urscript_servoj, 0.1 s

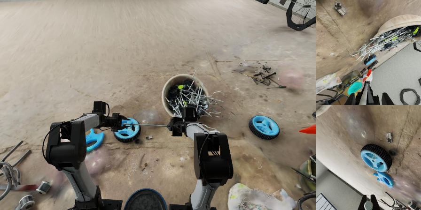R joints 5 104 59 -9 -29 94, 420 -95 263, 47 53 -70, -83 0 -56, 7. L joints 8 108 64 -20 49 -79, 417 145 278, 40 -70 -59, 83 -1 56, 35. Camera -81 -60 1009, 67 4 -75, 6 -100 0
servoj([0.0800, 1.8069, 1.0227, -0.1583, -0.5120, 1.6453]) # right
rq_move(237) # right
servoj([0.1434, 1.8796, 1.1256, -0.3554, 0.8525, -1.3869]) # left
rq_move(161) # left

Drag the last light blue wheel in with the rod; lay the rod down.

servoj([0.0007, 1.8055, 1.0382, -0.2074, -0.5568, 1.5602]) # right
rq_move(255) # right
servoj([0.2279, 1.8624, 1.1610, -0.5146, 0.8800, -1.2692]) # left
rq_move(160) # left
